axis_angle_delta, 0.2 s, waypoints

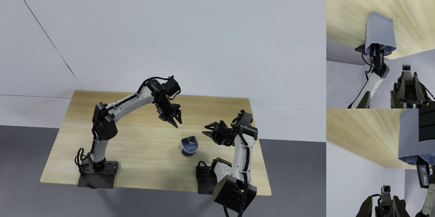R 179 -239 176, 38 69 -62, -91 41 -9, 28. L 189 -96 209, -42 -56 -72, 76 -65 5, 27. Camera -175 -37 979, 50 2 -86, 5 -100 1

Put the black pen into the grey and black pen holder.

done
